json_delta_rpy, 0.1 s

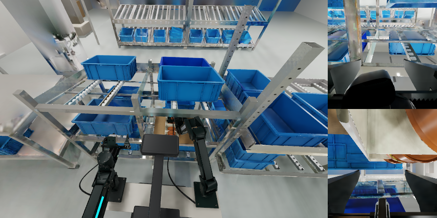R 571 -105 54, 89 11 -44, -13 99 -1, 83. L 245 255 259, 100 -3 -9, 3 100 -1, 84. Camera -113 -30 951, 65 3 -76, 5 -100 0

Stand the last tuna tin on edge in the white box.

{"right": {"position": {"x": -5.0, "y": -12.3, "z": -1.2}, "rotation": {"roll": 0.0, "pitch": 1.1, "yaw": 1.9}, "grip": 1.00}}
